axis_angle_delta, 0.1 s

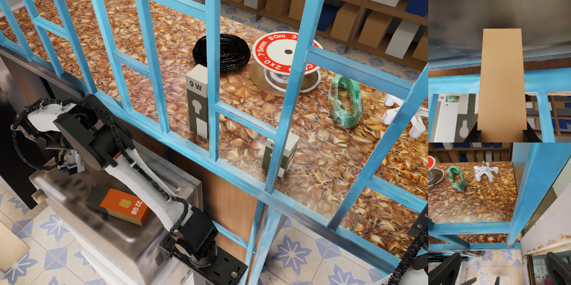R 188 -218 325, 83 -2 -55, -2 -100 0, 94. L 108 599 55, 70 -16 -69, 22 98 0, 33. Camera -231 -22 828, 52 36 -78, 57 -82 0

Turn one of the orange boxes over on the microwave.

right position: 0.0 0.0 0.0
left position: -0.4 -0.6 2.3; rotation: 0.01 0.98 0.17 3.1; gripper: 2.8
